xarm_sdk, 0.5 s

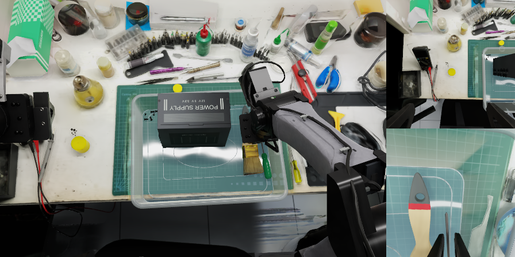R 322 -164 26, 19 -12 -97, 6 -99 14, 15. L 271 281 316, 47 2 -88, 1 -100 -2, 91. Camera 63 12 812, 33 -1 -94, -3 -100 0
right.set_servo_cartesian([322.5, -164.0, 26.2, 172.0, -10.3, 4.9])
right.set_gripper_position(135)
left.set_servo_cartesian([271.4, 281.0, 316.2, -178.8, -28.3, 0.3])
left.set_gripper_position(839)

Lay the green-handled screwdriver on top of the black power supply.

right.set_servo_cartesian([318.0, -161.0, 6.0, 172.0, -8.7, 6.1])
right.set_gripper_position(0)
left.set_gripper_position(850)
